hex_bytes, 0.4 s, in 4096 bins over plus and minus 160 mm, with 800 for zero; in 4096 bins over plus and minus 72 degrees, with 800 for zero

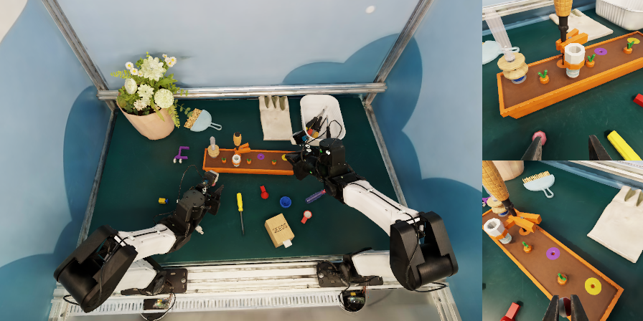R 172 782 459, -56 53 64, 78 6 63, 12. L -82 835 373, 39 39 83, 89 4 -44, 38. Camera 935, 1 87 49, 100 -1 0

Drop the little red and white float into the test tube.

A6350DAAEA158F2675FFF80C8018008067FC7FF981
